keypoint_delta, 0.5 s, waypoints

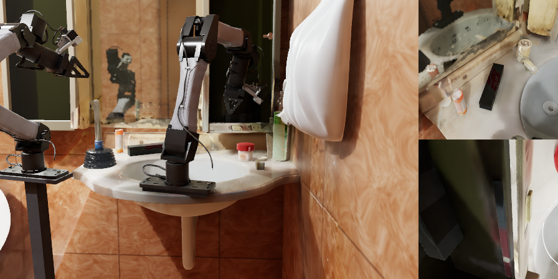R 77 150 1313, -16 92 35, -11 34 -94, 42. L -416 27 1202, 66 43 61, 68 1 -74, 59. Camera 331, 0 20 98, 100 0 0

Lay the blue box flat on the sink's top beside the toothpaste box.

R488486543507493509524499520 L500500500503500497497500503
